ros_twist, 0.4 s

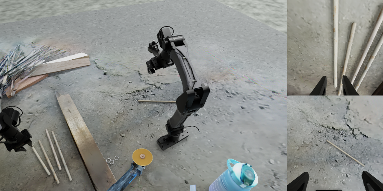R 275 -441 345, 49 1 -87, 2 -100 0, 92. L 322 317 102, -1 0 -100, 28 -96 0, 28. Camera -294 -22 902, 58 -34 -74, -51 -86 0

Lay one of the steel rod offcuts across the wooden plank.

right_twist: {linear: {x: 0.000, y: 0.000, z: 0.000}, angular: {x: 0.00, y: 0.00, z: 0.00}}
right_gripper: {position: 0.092}
left_twist: {linear: {x: -0.008, y: -0.002, z: -0.111}, angular: {x: 0.00, y: 0.01, z: 0.00}}
left_gripper: {position: 0.028}
